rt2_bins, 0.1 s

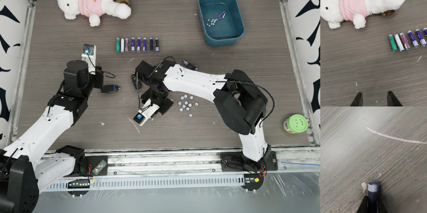R 190 37 17, -28 20 -94, 65 75 -3, 11. L 343 244 116, 82 -3 -57, -15 -98 -15, 33. Camera -44 26 861, 29 -2 -96, -3 -100 1

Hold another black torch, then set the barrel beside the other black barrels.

0 129 129 138 133 124 127 255 128 128 128 128 128 128 163
